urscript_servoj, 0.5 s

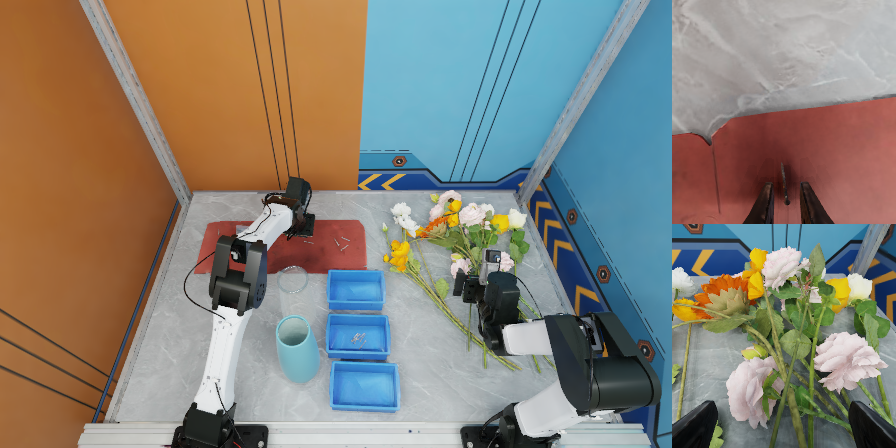R joints 3 90 20 45 11 2, 380 -314 84, 90 -14 -41, -13 -99 6, 94. L joints -14 144 120 -39 -3 -6, 575 171 24, 45 -5 -89, -13 -99 -1, 19. Camera -121 55 900, 63 1 -77, 0 -100 -1
servoj([0.0548, 1.5795, 0.3554, 0.7857, 0.1917, 0.0337]) # right
rq_move(0) # right
servoj([-0.2489, 2.5088, 2.0922, -0.6867, -0.0555, -0.1031]) # left
rq_move(202) # left

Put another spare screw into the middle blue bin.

servoj([-0.2481, 2.5309, 2.0911, -0.6863, -0.0718, -0.1039]) # left
rq_move(201) # left
